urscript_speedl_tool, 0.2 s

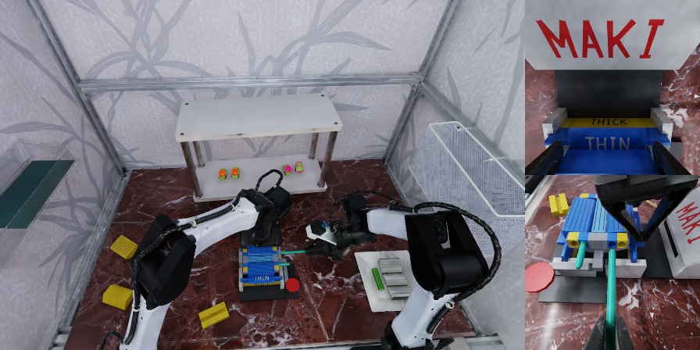R 138 748 407, -84 54 -5, -6 0 100, 7. L -10 746 433, -1 98 22, 100 0 7, 75. Camera 828, 0 72 70, 100 0 0

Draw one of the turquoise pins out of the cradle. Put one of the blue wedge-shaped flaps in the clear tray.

speedl(in_tool([-0.043, 0.016, -0.015, 0.00, 0.01, -0.09]), a=5) # right
rq_move(255) # right
speedl(in_tool([0.006, -0.017, -0.028, 0.06, -0.05, 0.02]), a=5) # left
rq_move(70) # left
